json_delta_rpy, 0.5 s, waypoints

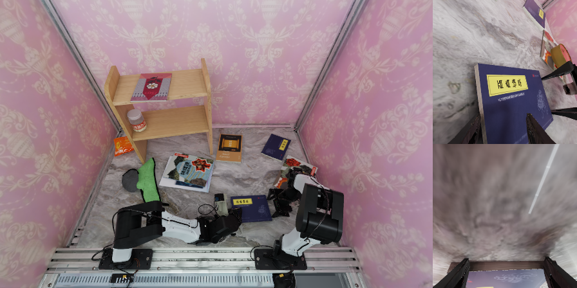R 210 -312 14, -4 36 -93, -100 -9 1, 77. L 183 -138 42, 68 -52 -53, -12 -78 61, 53. Camera -123 -57 885, 64 0 -77, 0 -100 0

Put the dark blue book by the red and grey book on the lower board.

{"right": {"position": {"x": -6.7, "y": 9.7, "z": -11.2}, "rotation": {"roll": 2.0, "pitch": 0.9, "yaw": 1.5}}, "left": {"position": {"x": -3.1, "y": -10.3, "z": 23.6}, "rotation": {"roll": -22.6, "pitch": 12.2, "yaw": -7.9}, "grip": 0.56}}
